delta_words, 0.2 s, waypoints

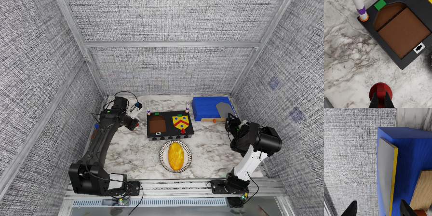R 474 779 550, -3 10 99, 2 99 -10, 54. L -157 670 432, 28 87 40, 81 1 -59, 8. Camera 889, 0 77 63, 100 0 0

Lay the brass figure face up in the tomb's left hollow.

R right 1 down 10 away 9 tipnear 2 cw 2 tipleft 1 close 1 L right 0 close 8
